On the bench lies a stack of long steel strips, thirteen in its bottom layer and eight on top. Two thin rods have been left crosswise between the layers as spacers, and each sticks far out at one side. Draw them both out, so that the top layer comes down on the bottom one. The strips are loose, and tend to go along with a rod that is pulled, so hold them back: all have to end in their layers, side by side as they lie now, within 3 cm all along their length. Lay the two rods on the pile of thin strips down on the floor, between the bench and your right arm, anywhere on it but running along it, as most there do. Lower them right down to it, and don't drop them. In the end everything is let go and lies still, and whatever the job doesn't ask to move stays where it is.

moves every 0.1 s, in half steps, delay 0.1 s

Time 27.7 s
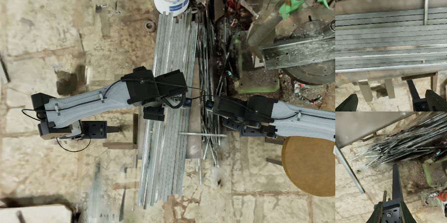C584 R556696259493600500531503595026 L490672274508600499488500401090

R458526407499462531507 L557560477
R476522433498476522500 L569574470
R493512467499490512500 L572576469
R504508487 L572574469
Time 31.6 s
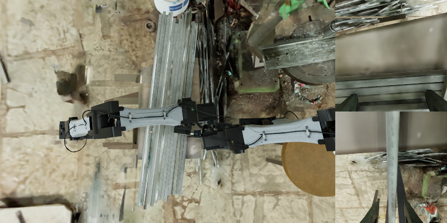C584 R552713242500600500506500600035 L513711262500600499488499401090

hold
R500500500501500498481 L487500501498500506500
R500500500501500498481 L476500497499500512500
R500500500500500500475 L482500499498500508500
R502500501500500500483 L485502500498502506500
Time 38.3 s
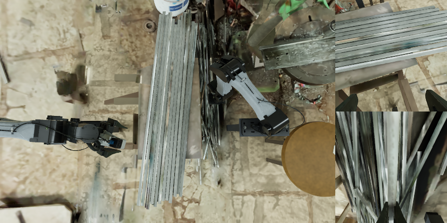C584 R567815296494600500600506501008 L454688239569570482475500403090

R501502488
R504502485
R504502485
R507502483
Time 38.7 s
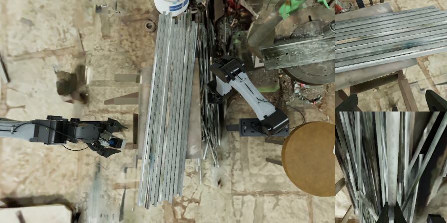C584 R566816297493600501600507500008 L454688239569570482475500403090

R507502483
R508500488
R507500492
R504500495
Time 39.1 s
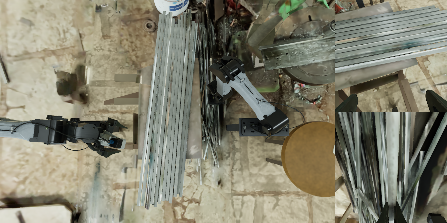C584 R566816295493600500600507500008 L454688239569570482475500403090

hold
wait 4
R502530501
R504560501
R501580502
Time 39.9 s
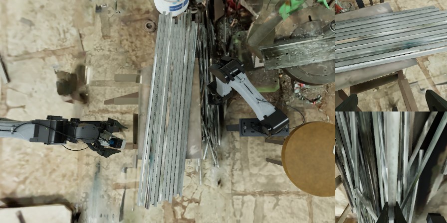C584 R567818294493600499600507500008 L454688239569570482475500403090

R498578506
R494562513
R494546515
R492530514
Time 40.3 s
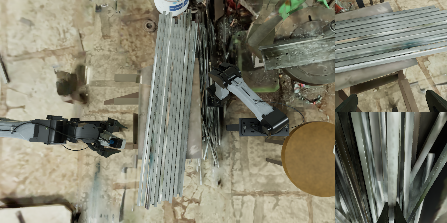C584 R568831293493600499600507500008 L454688239569570482475500403090

R492518514
R495512509
R499508504
R500506500498500499514
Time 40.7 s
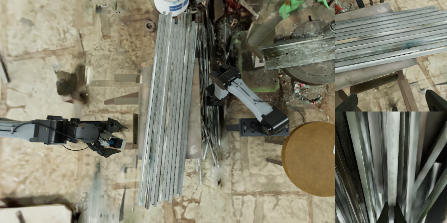C584 R567834295492600501600507500008 L454688239569570482475500403090

R498506499498500499513
R498504499498500499510
R497502503
R486488519501500502500
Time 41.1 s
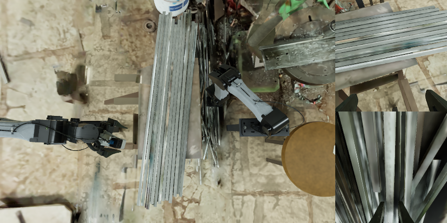C584 R568834294493600500600507500020 L454688239569570482475500403090

R479474529503500505500
R476456533505500506500
R477438531505500504500
R482414534505500504500
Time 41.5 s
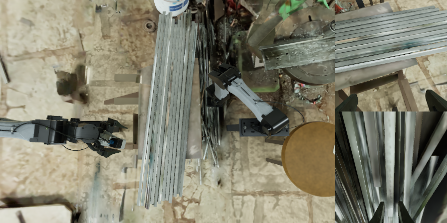C584 R568832293494600498600506500020 L454688239569570482475500403090

R484398539505500504500
R495382561506498500525
R503374584507498496525
R510378595506496493531
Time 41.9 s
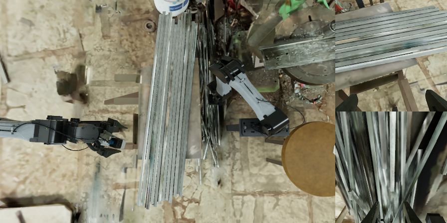C584 R568816296495600497600505499039 L454688239569570482475500403090

R514384594507492492519
R516412575509490492515
R515436556509490492507
R511464534508492494500
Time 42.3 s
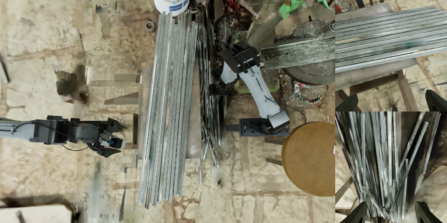C584 R569800307498600497600502499068 L454688239569570482475500403090

R508478521506494495500
R507482521505496497500
R503482524507498498500
R503484524507498498500
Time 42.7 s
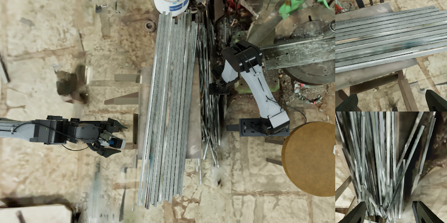C584 R570799308499600497600501502069 L454688239569570482475500403090

R502484523507498498500
R500486523506498500500
R499490516
R500496506
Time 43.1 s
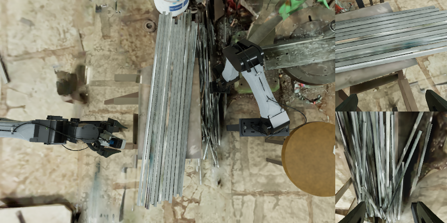C584 R571797310499600499600501502069 L454688239569570482475500403090

hold
hold
hold
hold
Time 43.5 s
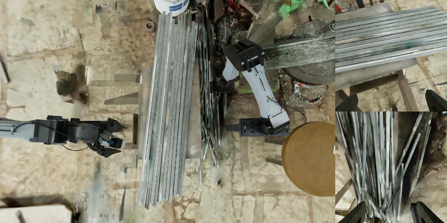C584 R571797311500600500600500503069 L454688239569570482475500403090

hold
hold
hold
hold
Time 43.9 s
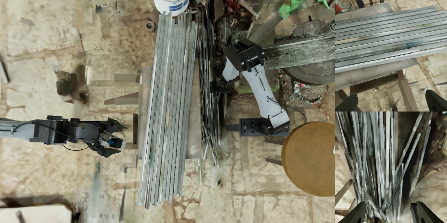C584 R571797311500600500600500503069 L454688239569570482475500403090

hold
hold
hold
hold
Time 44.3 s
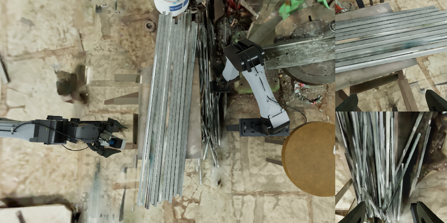C584 R571797311500600500600500503069 L454688239569570482475500403090

hold
hold
hold
hold
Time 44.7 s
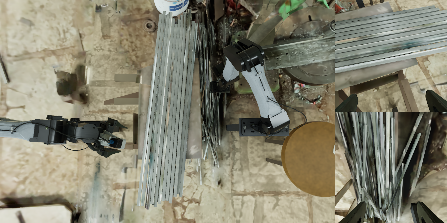C584 R571797311500600500600500503069 L454688239569570482475500403090

done
